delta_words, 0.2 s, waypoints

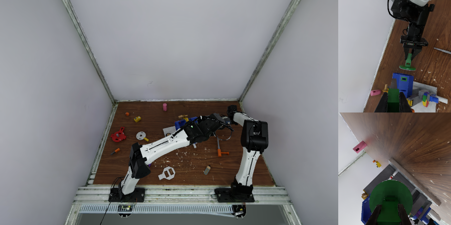R 268 822 583, -85 48 22, 20 67 -71, 22. L 207 609 437, 38 55 74, 31 68 -66, 16. Camera 910, -1 77 64, 100 2 0

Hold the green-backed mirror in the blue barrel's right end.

R left 7 up 25 near 2 tipaway 2 ccw 1 tipleft 2 close 14 L right 7 down 36 near 10 tipnear 1 cw 2 tipleft 7 close 16
